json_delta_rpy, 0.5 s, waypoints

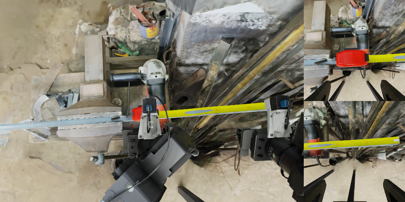R 283 -276 301, 48 1 -88, -2 -100 -2, 92. L 311 2 283, 61 -1 -79, -1 -100 0, 79. Camera 232 13 896, 24 -4 -97, -5 -100 2

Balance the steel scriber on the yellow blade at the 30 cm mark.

{"right": {"position": {"x": 0.0, "y": 0.1, "z": 0.2}}, "left": {"position": {"x": -46.6, "y": 27.6, "z": -72.2}, "rotation": {"roll": 4.8, "pitch": -12.7, "yaw": 0.9}, "grip": 0.49}}
